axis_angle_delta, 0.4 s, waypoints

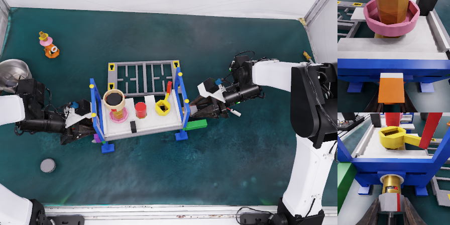R 330 -96 49, -20 90 -39, 98 19 -7, 35. L 276 200 37, 13 -81 -57, -99 -16 1, 21. Camera -14 21 724, 44 -5 -90, -2 -100 5

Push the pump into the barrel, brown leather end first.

right position: 0.1 -0.1 0.0; rotation: -0.49 0.53 -0.69 0.4; gripper: 5.9
left position: 0.0 -0.2 -0.2; rotation: -0.89 0.09 0.45 0.4; gripper: 4.5
